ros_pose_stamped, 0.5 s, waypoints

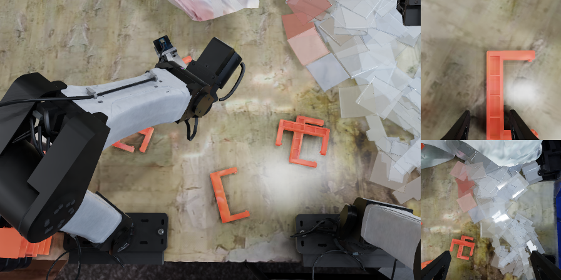R 280 -266 311, 47 -1 -88, -1 -100 1, 95. L 285 100 16, 42 23 -87, 45 -89 -2, 46. Camera -1 -2 708, 25 6 -97, 1 -100 -6
right_pose: {position: {x: 0.2804, y: -0.2662, z: 0.3108}, orientation: {x: 0.971, y: -0.003, z: 0.240, w: 0.006}}
right_gripper: {position: 0.0946}
left_pose: {position: {x: 0.2848, y: 0.0996, z: 0.0157}, orientation: {x: -0.943, y: -0.221, z: -0.241, w: 0.067}}
left_gripper: {position: 0.0463}

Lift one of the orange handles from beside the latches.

left_pose: {position: {x: 0.2885, y: 0.0972, z: 0.0176}, orientation: {x: -0.943, y: -0.218, z: -0.245, w: 0.059}}
left_gripper: {position: 0.0460}
